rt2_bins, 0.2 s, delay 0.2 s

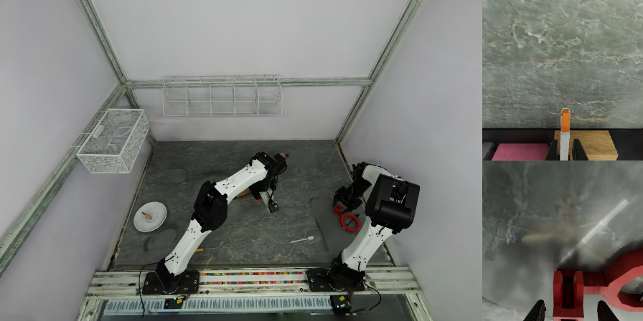R 282 -409 37, -14 20 -97, -81 -59 -1, 43. L 314 -41 97, 3 1 -100, -39 92 0, 13. Camera -114 58 871, 64 -2 -77, -2 -100 1

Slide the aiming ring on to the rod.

0 128 128 128 128 128 128 133 128 128 128 128 128 128 220
